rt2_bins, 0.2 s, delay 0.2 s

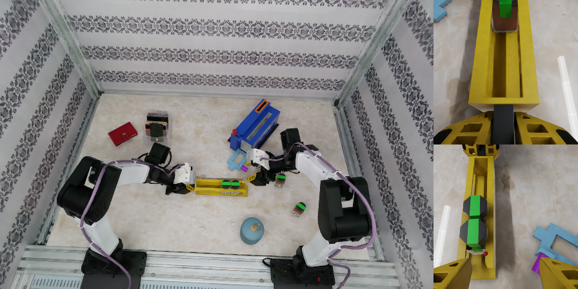R 306 -131 108, 5 77 -63, 100 -3 5, 50. L 273 79 30, 1 -76 -65, -100 0 -2, 12. Camera -121 -27 954, 53 2 -85, 5 -100 1

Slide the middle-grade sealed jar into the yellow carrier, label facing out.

0 154 101 127 128 129 129 85 128 128 128 128 128 128 255
